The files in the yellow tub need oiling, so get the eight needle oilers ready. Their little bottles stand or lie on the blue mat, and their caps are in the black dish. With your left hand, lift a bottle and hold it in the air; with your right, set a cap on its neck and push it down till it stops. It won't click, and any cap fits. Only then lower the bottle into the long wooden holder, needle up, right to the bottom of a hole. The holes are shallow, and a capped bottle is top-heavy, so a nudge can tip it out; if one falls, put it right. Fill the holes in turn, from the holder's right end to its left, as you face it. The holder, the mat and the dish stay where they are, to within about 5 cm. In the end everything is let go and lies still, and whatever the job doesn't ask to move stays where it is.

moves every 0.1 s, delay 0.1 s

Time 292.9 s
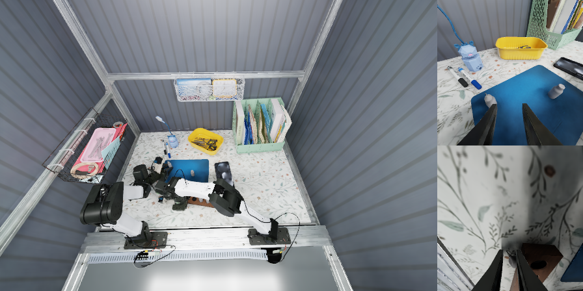C551 R450722321499600501506499600019 L424703376550536579585499447041

R501506498
R501505499
R501504499
R501504499
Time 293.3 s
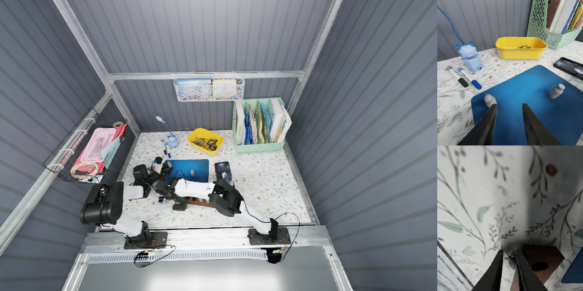C551 R450722321499600501506499600019 L424703376550536579585499447041

R501503499
R501502499
R501502499
R501502499
R501502499
R500502499
R500502499
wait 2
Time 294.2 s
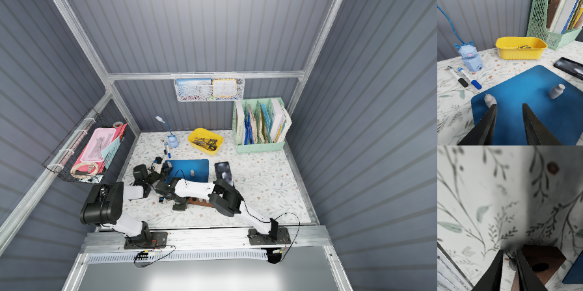C551 R450723321499600501507499600019 L424703376550536579585499447041

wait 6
R500501500500500499481
R500501500500500499481
R500501500500500499494
hold
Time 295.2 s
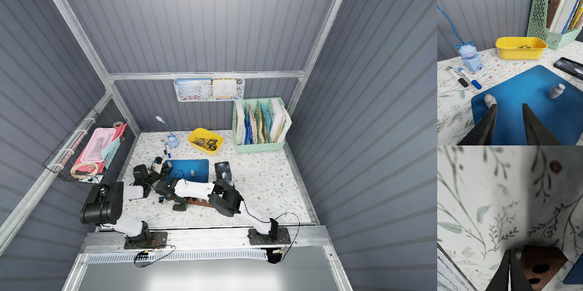C551 R450723320500600500507500600000 L424703376549536579585499447041

hold
hold
R501499500
R503497499500500499500
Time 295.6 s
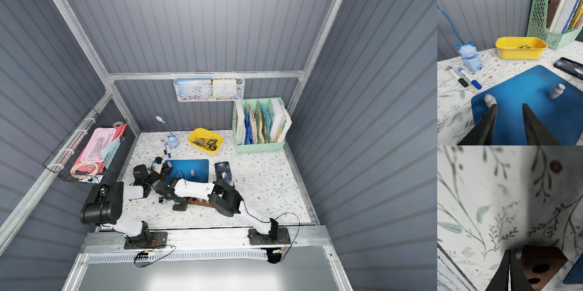C551 R450723320500600500507500600000 L424703376549536579585499447041

R503492498
R504488497
R502483498
R501480500
R498478503
